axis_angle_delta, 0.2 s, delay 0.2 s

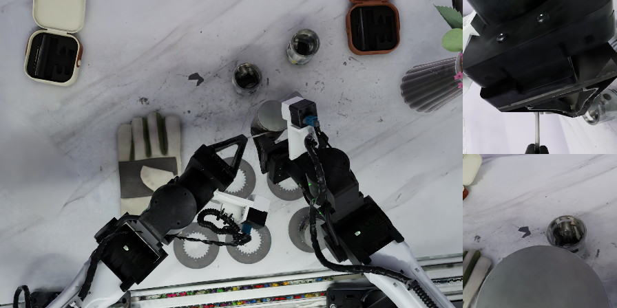R 355 -73 155, 70 48 -54, 39 -88 -27, 57. L 323 -14 209, 68 -65 -34, -26 22 -94, 2. Camera 274 12 865, 5 -2 -100, -1 -100 2

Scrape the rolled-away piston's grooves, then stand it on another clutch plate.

right position: 0.0 -0.5 0.9; rotation: -0.06 -0.46 -0.89 2.4; gripper: 1.7
left position: 1.0 1.1 0.8; rotation: -0.17 -0.42 0.89 4.9; gripper: 0.0
